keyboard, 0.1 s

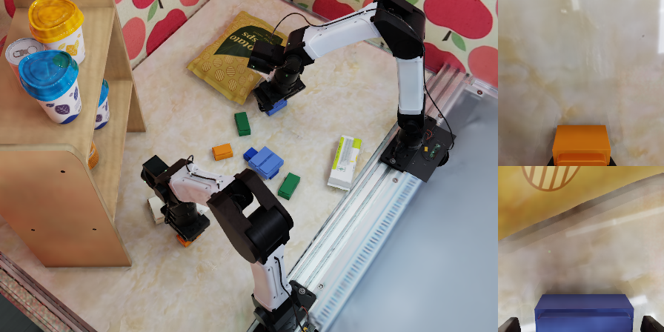R 74 1139 926, -17 97 20, 79 1 62, 83. L -137 1147 533, 0 100 -2, 69 -1 -73, 31. Camera 1170, 0 85 53, 100 -1 0

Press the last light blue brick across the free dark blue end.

R> x1 L> x12
